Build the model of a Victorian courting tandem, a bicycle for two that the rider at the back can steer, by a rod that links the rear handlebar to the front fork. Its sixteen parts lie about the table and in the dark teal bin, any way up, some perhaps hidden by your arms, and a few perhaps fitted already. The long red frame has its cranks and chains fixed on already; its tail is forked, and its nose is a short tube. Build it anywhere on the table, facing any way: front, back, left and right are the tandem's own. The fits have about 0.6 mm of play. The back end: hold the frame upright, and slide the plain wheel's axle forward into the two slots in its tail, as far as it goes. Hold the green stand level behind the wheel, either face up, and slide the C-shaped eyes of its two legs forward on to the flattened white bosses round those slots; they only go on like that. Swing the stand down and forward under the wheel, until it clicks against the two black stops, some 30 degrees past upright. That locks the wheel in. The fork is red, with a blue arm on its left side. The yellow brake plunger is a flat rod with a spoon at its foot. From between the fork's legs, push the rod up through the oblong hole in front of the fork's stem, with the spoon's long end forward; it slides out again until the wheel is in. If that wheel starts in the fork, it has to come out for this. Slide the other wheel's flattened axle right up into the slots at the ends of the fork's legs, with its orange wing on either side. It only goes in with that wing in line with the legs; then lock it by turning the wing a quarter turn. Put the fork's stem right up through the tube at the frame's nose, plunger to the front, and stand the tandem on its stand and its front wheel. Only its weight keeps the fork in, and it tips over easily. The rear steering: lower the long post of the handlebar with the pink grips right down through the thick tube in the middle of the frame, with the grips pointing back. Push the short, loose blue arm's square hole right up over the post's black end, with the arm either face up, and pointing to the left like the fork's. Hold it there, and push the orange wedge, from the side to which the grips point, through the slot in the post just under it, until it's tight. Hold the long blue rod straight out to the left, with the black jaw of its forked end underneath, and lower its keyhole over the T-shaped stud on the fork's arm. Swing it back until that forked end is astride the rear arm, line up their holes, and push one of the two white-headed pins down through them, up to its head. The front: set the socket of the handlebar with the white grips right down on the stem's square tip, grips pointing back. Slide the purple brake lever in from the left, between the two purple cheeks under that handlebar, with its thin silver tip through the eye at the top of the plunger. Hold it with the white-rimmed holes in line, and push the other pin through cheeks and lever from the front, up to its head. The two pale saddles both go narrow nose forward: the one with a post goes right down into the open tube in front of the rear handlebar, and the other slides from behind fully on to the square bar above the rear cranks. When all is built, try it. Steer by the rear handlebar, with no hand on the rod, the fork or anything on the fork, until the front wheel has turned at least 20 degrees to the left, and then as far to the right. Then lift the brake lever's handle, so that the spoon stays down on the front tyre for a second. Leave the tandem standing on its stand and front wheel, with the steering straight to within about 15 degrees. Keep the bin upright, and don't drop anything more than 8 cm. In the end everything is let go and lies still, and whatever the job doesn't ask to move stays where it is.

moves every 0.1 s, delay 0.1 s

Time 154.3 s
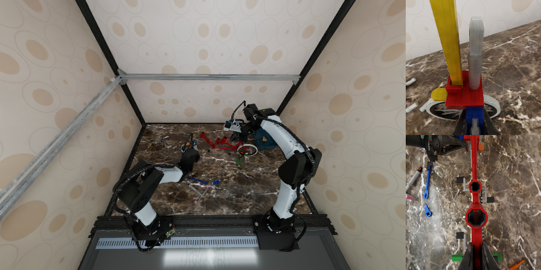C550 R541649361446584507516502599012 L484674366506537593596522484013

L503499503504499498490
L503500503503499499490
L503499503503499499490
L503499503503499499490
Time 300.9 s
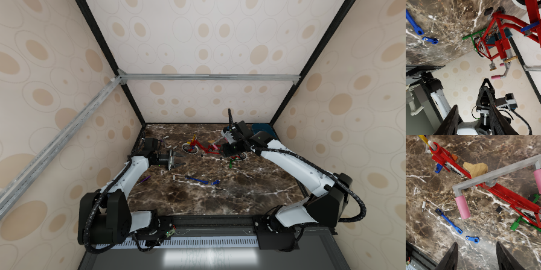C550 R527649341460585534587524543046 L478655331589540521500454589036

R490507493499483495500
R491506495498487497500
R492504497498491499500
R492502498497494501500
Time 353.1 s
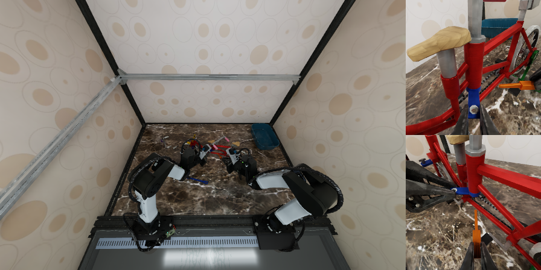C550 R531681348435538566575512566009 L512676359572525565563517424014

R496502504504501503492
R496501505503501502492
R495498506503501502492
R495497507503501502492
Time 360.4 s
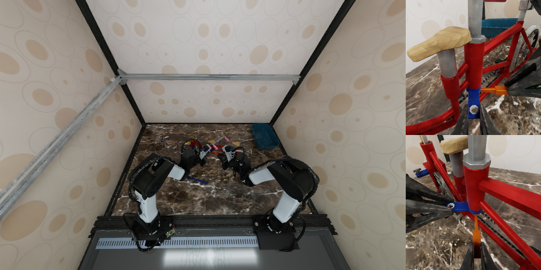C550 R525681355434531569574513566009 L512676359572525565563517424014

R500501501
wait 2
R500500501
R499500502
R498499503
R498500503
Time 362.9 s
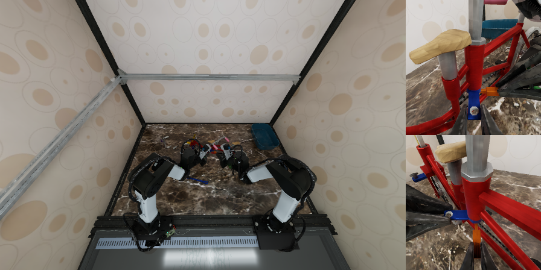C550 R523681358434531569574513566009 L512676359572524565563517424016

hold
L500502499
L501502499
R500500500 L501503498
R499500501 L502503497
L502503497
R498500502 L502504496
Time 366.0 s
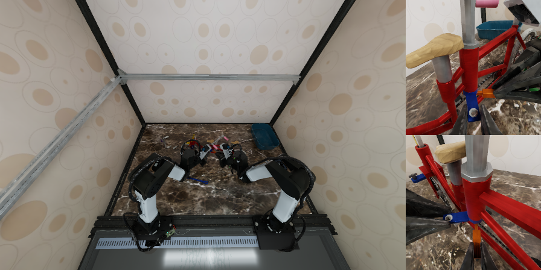C550 R522681358434531568574513566009 L513675359571523566564518425016

L501503500
L501503500
L500503500
L500503500
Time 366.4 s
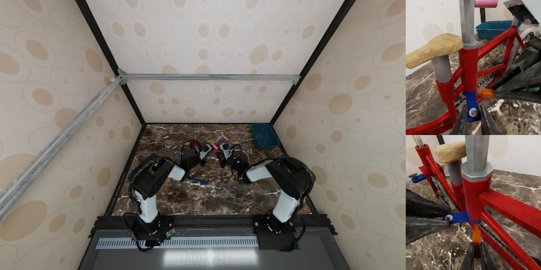C550 R522681358434531569574513566009 L513675359572523566563518425016

L500503500
L500503500
L500503500
L500503500
L500503500
L500503500
R500500500500499500515 L500503500
R500500500500499500515 L500503500
R500500499500499500512 L500502500
R499500499 L498501501
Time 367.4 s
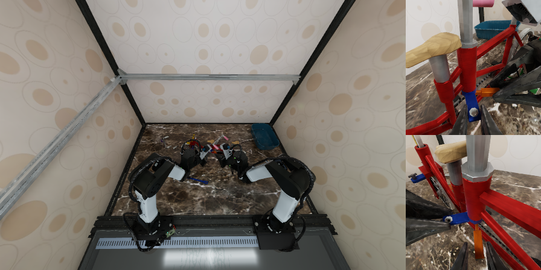C550 R522681358434531569575513565022 L513675358572524565563517424016

L498501501
L498501501
R502498497 L498501501
R504497495 L498501501
R507496492 L498501501
R508492492 L498501501
R511489490 L498501501
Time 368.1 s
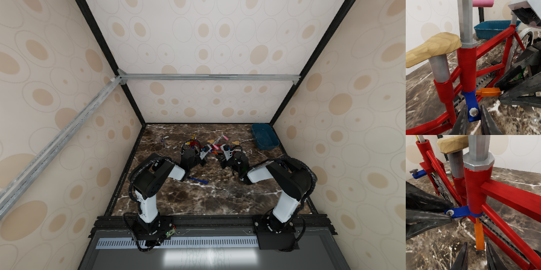C550 R523681356434532568574513566022 L513675358572524565562517424016

R513489488 L498501501
R514490487 L498501501
R512492488 L498501501
R509494490 L498501501
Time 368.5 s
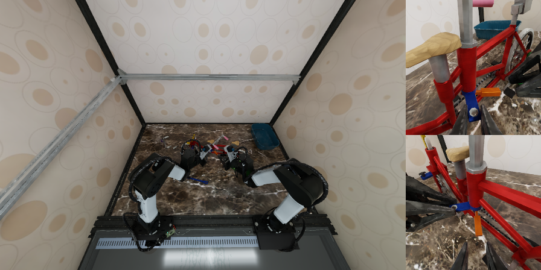C550 R528678352434531569575514565022 L513675358572524565563517424016

R506497494 L499501501
R505498495 L499501501
R506498495 L499501500
R507498493 L498501500
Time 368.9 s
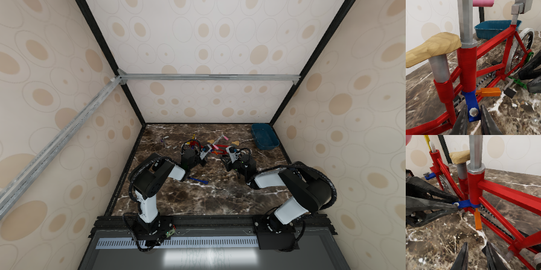C550 R530677350434531569574514565022 L513675358572524565563517424016

R507496493
R506497494
R504498496
R503500498
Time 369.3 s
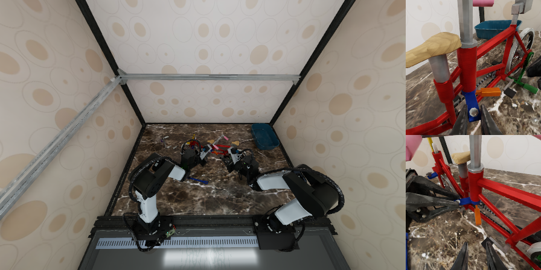C550 R531676348434530569574514565022 L513675358572524565563517424016

R501500499
hold
hold
hold
hold
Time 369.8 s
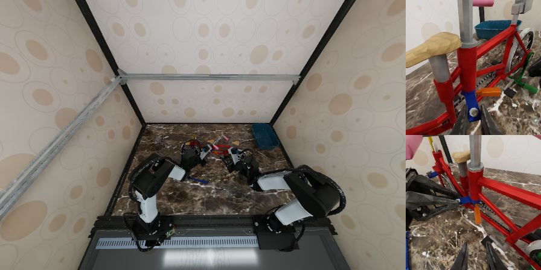C550 R531676348434531568574514565022 L513675358572524565563517424016

L499501500500500500519
L499501500500500500519
L500497502501500500511
L502489504504500498500
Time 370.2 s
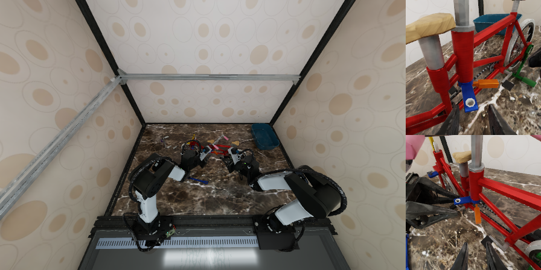C550 R532676348434531568574513566022 L512679357571529564562516424034

L503488505505500498500
L503487505505500497500
L500487502505500497500
L497486500505500498500
L495487496504500498500
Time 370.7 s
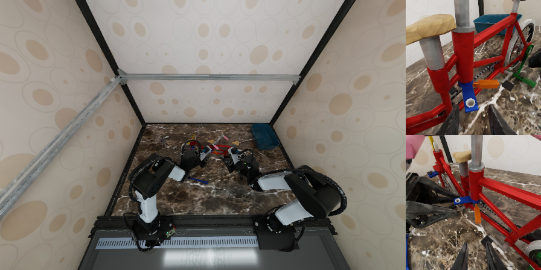C550 R532676348434531568574513566022 L513678357571527564563516424034

L492489492503500499500
L488486490503500498500
L487483490504500498500
L487482490504501498500
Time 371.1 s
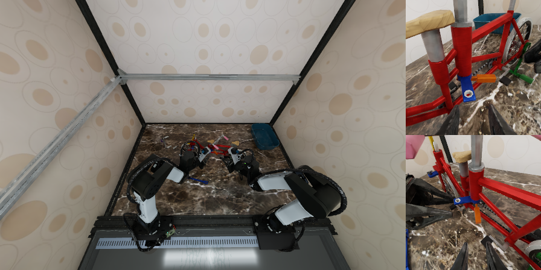C550 R532676348434531568574513566022 L510678355571528565563516424034

L489483490504501498500
L492485490504502498500
L496488492503502498500
L496489492503503498500
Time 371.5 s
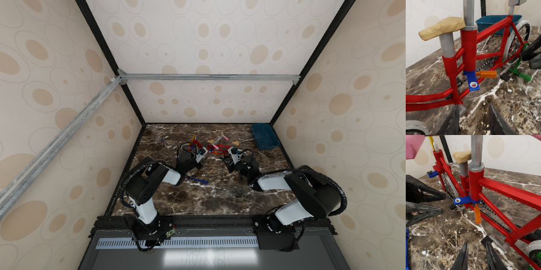C550 R532676348434531568574513566022 L507677353570528566564516425034

L495488492503503498500
L494487491503503498500
L495486491504503498500
L497487493504503499500
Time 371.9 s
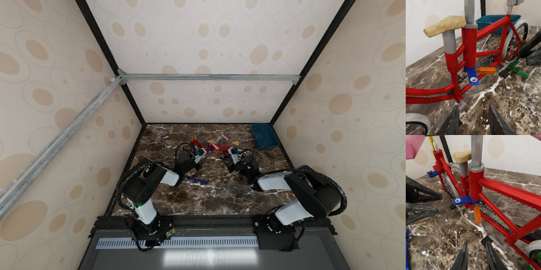C550 R532676348434531568574513566022 L505676351570527566564516425034

L499490494503502499500
L500490496503502499500
L500492496503502499500
L500492496503502499500
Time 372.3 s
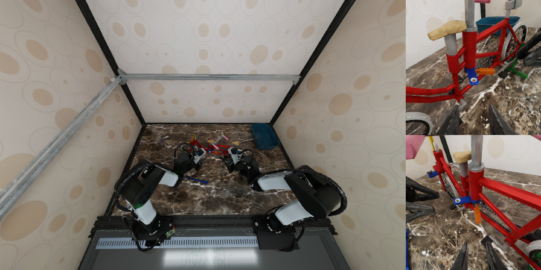C550 R532676348434531568574513566022 L504675351570527566564516425034

L500492495503502499500
L500492496503502499500
L501493498502502499500
L501496499
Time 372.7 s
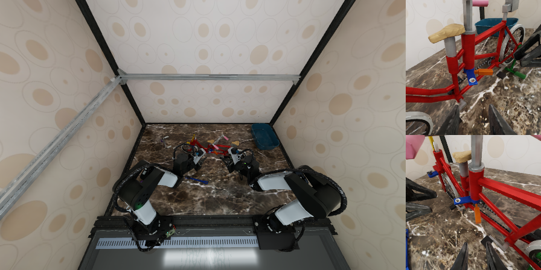C550 R532676348434531568574513566022 L504674350571525566563517425034

hold
hold
hold
R501494500
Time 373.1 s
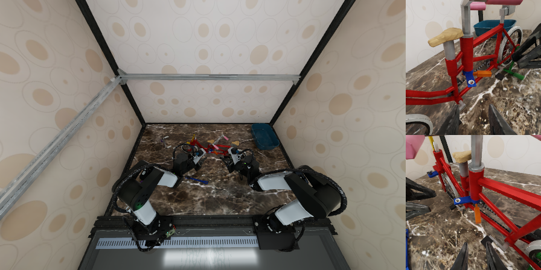C550 R532676348434531568574513566022 L505673350572525565563517424034

R502487500
R504478500
R504474499
R505470498
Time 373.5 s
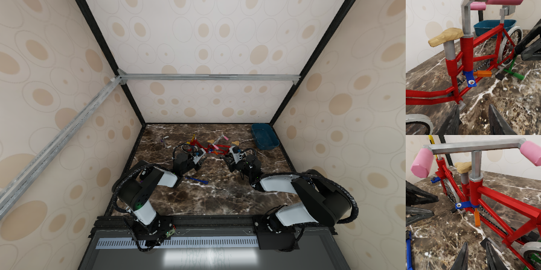C550 R533671347434529569574513566022 L505673350572525565563517424034

R505467496498499498500
R507466495496499496500
R507467495494499495500
R507474499492498492500
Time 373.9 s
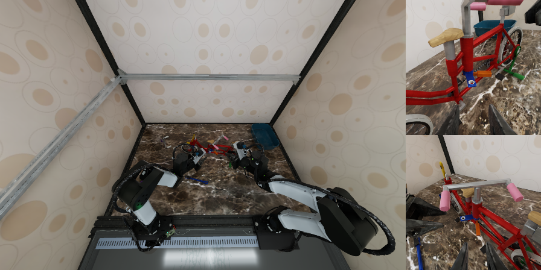C550 R535657346434527570575512566022 L505673350572525565563517424034

R506481502489498489500
R505489507487497485500
R504492509485496484500
R504496514484495482500
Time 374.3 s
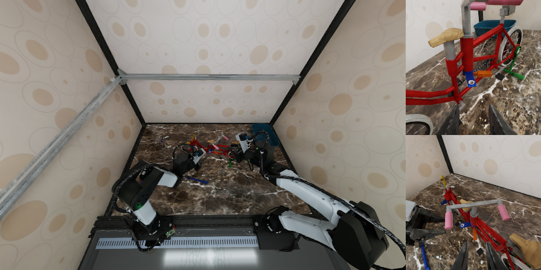C550 R537643350436536568575509565022 L505673350572525565563517424034

R503505517481494481500
R502513517479492480500
R503516516479491481500
R504518513479490482500
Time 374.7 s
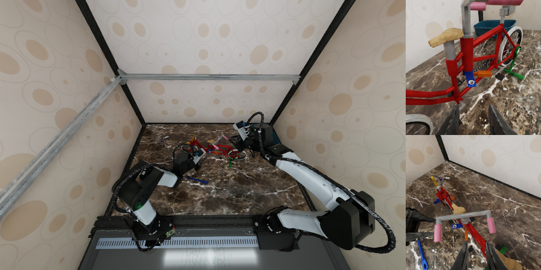C550 R538640358440552561574506567022 L505673350572525565563517424034

R505518511479490483500
R505519506480490485500
R505519503481490487500
R506520499481490489500
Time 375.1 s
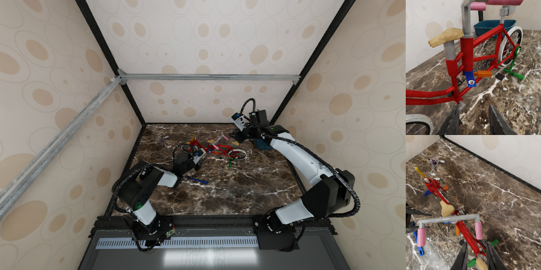C550 R540640366446570548570506571022 L505673350572525565563517424034

R505520498482491490500
R502521495485493493500
R498522492488494496500
R495521491491495498500
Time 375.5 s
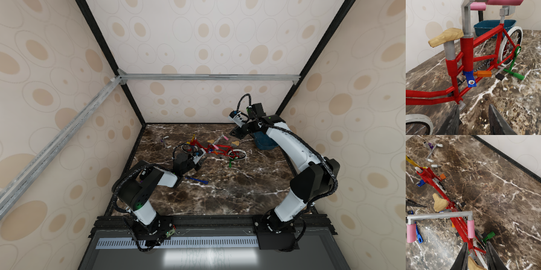C550 R541643368449578537567509574022 L505673350572525565563517424034

R493517495493496499500
R492517498494497499500
R491519499494497499500
R493517499495497499500
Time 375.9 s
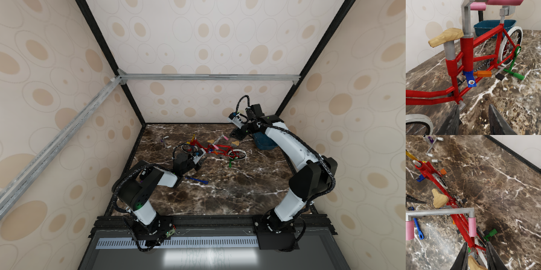C550 R541646368450579535567510574022 L505673350572525565563517424034

R493514498496498499500
R493512498496498500500
R493512498496498500500
R494512497496498499500
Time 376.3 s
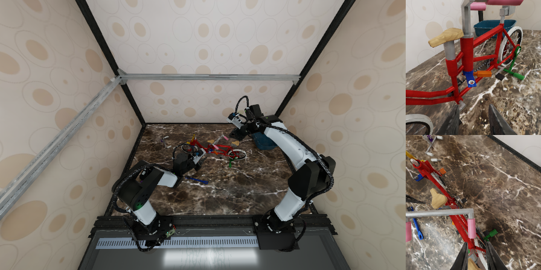C550 R541646368450579535567510574022 L505673350572525565563517424034

R494512497496498499500
R495511497496498499500
R497509498497498500500
R499505498
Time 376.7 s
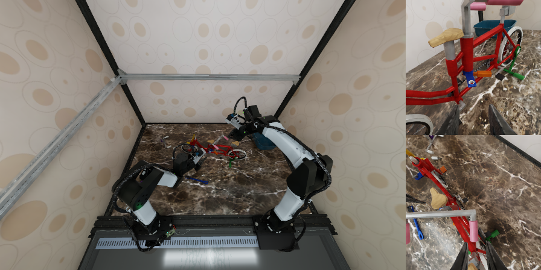C550 R539648368450580533566511574022 L505673350572525565563517424034

R500501497
R501500497
R501500498
R501500498
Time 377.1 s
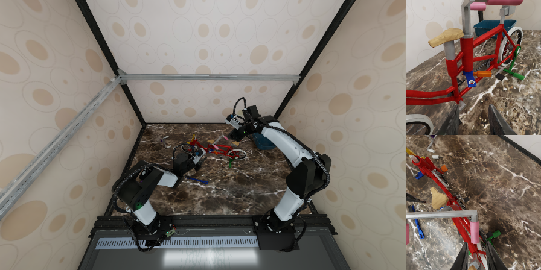C550 R539649368449580532565512575022 L505673350572525565563517424034

hold
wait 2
R498503501
R496506502
R495508503
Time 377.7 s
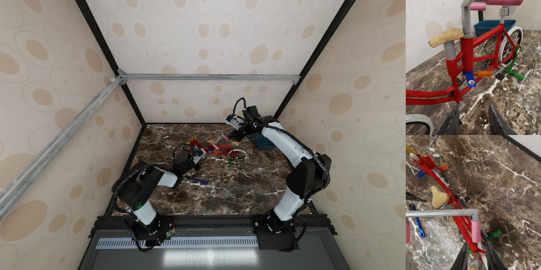C550 R539650367449580531565512575022 L505673350572525565563517424034

R493509506
R493506506
R492507508
R493507508
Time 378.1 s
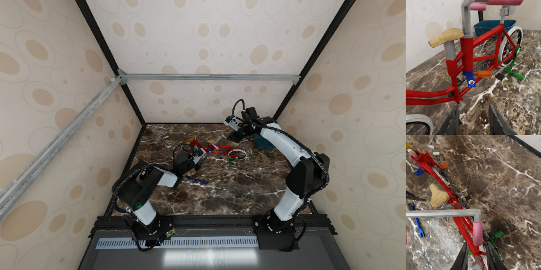C550 R538652367449581530564513576022 L505673350572525565563517424034

R493508508
R493509508
R493509508
R494508508
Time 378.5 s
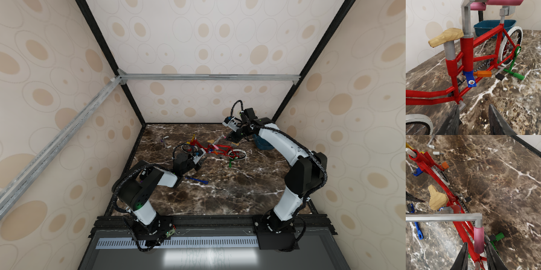C550 R537653368449580530563512576022 L505673350572525565563517424034

R496506507
R497504507
R498502507
R498502506
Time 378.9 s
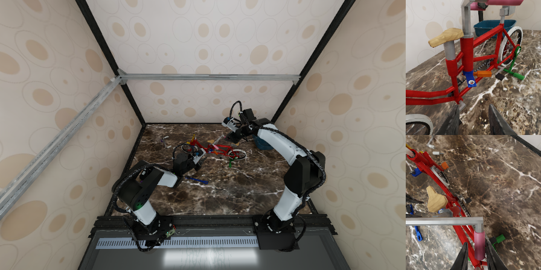C550 R536655368448580530563512576022 L505673350572525565563517424034

R498502506
R498502506
R498502505
R500501504
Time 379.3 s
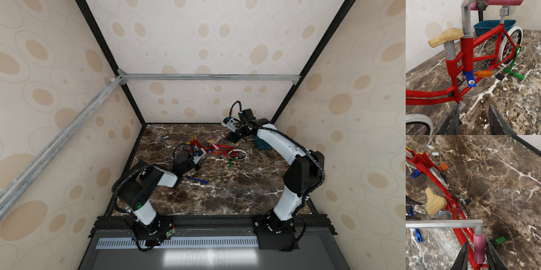C550 R535655369448580530564513576022 L505673350572525565563517424034

R501499503
R501499502
hold
hold
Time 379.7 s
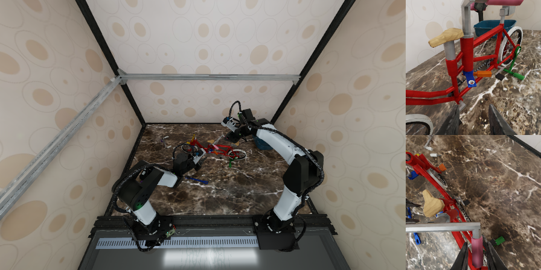C550 R535655370449580531565512575022 L505673350572525565563517424034

hold
R500499500500500500488
R500499500500500500488
R500499500500499500493
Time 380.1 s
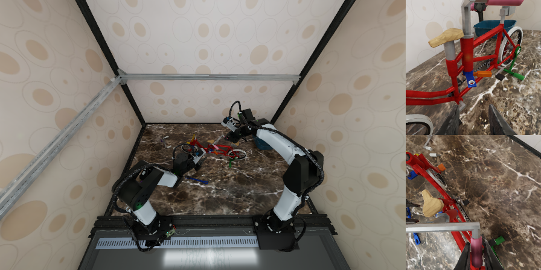C550 R535655370449580531565512575012 L505673350572525565563517424034

hold
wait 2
R499498503501495500500
R499498505503490499500
R497498506504486499500
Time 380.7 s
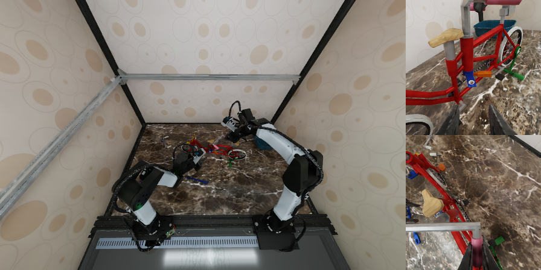C550 R535655370449581530564511576012 L505673350572525565563517424034

R496498505504483500500
R497498505504482500500
R496498505504482500500
R498498502504486500500
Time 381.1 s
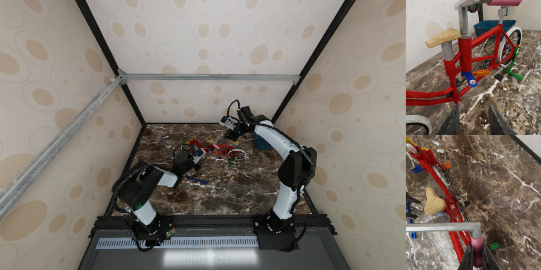C550 R534655372446580525552509585012 L505673350572525565563517424034

R499498500503491500500
R500499498502495501500
R501499499501497501500
hold
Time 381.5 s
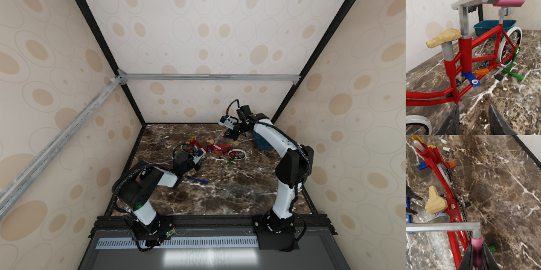C550 R533655373444580523545506589012 L505673350572525565563517424034

hold
hold
hold
hold
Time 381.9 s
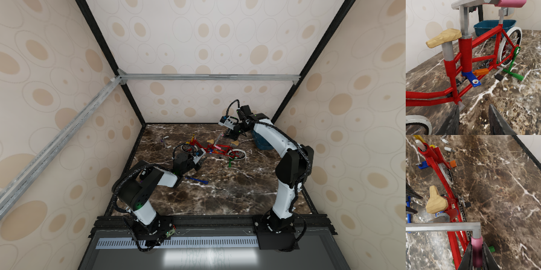C550 R533655373443579522543506590012 L505673350572525565563517424034

hold
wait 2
L503501503502498500500
L506502506503495501500
L511503509505493500500
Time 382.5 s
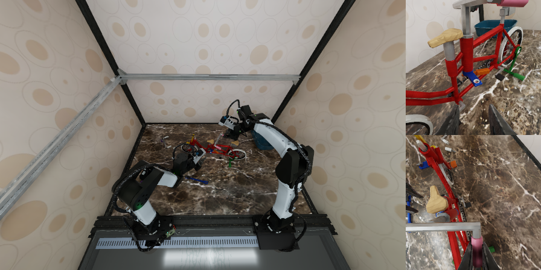C550 R533655373443579522543506590012 L504673351570524567564518426034

L515506509506491500500
L516508509507488499535
L515505510508486499535
L515502510509484497519
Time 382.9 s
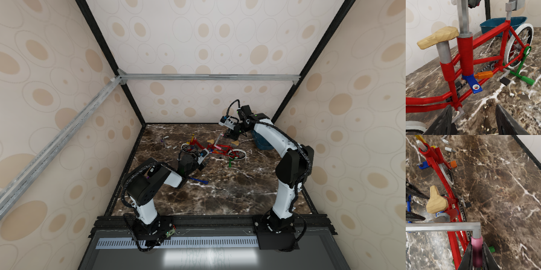C550 R533655373443579522543506590012 L509676352565523572569522431059

L513501509510482495500
L511502506509482494500
L508503503508482494500
L504500501508483493500
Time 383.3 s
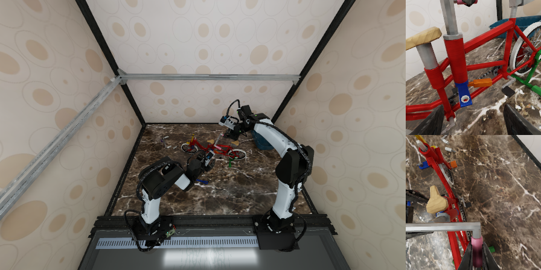C550 R533655373443579522543506590012 L516678354554516583578527444069

L502500499507485492500
L500502497506487493500
L500503496505488493500
L500503497504490494500
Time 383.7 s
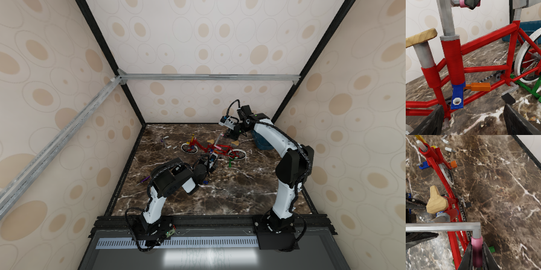C550 R533655373443579522543506590012 L517678353544509590585527456069

L501504497503491494500
L501504502502494496500
L502505504501496497500
L502507504500498498500
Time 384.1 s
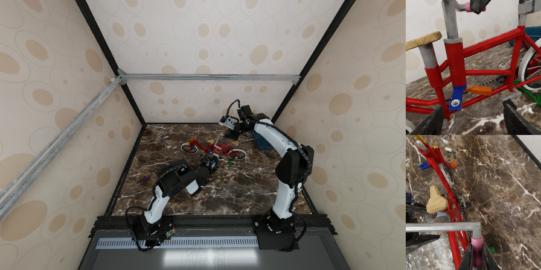C550 R533655373443579522543506590012 L518677354537504593589526463069

L502509504
L502511504
L503511505
L502512506
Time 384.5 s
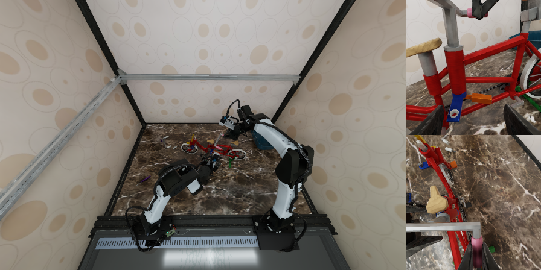C550 R533655373443579522543506590012 L520676356537502593590524464069

L500515504
L499517501497500502500
L499519498497500502500
L500518498497501502500
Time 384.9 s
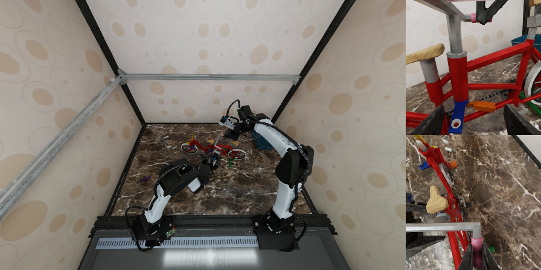C550 R533655373443579522543506590012 L520675358536501593591524465069

L500517498497501502500
L500516498497501501500
L500513498
L500508498
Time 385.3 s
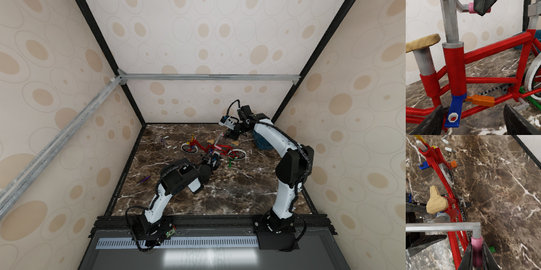C550 R533655373443579522543506590012 L520679357536504593590525464069

L500502498
hold
hold
L501500502
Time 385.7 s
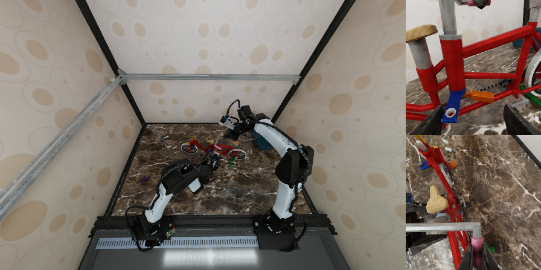C550 R533655373443579522543506590012 L520679357536504593590524464069

L501501505
L501501507
L502500510
L504499511
